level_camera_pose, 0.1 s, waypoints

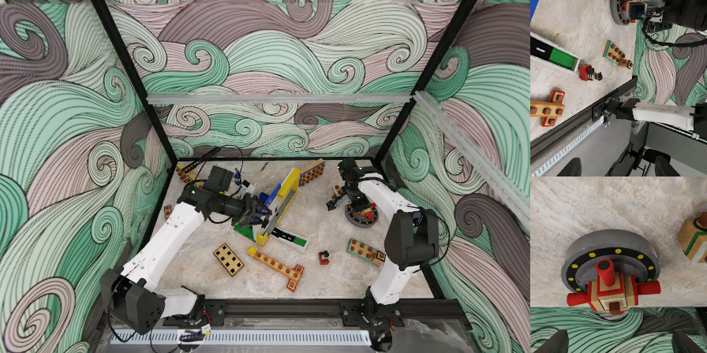R 374 751 494, 38 90 20, -24 -11 96, 75. L -11 599 340, 85 53 0, 52 -85 6, 52. Camera 876, -1 76 65, 100 1 0
R593688374538590520476489596075 L497650335585553500552415506052

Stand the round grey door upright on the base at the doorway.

R595690372546587517467499594075 L497650335585552501552415506053
